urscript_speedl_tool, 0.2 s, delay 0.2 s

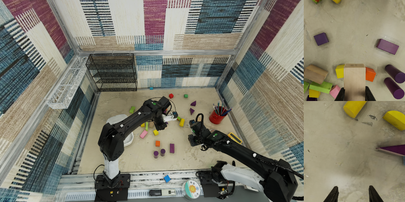R 260 808 340, -10 90 43, 97 -1 25, 41. L 60 736 388, 27 96 5, 28 -3 -96, 24. Camera 889, -1 78 63, 100 1 0

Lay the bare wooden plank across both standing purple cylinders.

speedl(in_tool([0.107, 0.054, 0.036, -0.11, -0.52, 0.45]), a=5) # right
rq_move(140) # right
speedl(in_tool([-0.097, 0.092, -0.033, -0.02, 0.01, 0.01]), a=5) # left
rq_move(255) # left
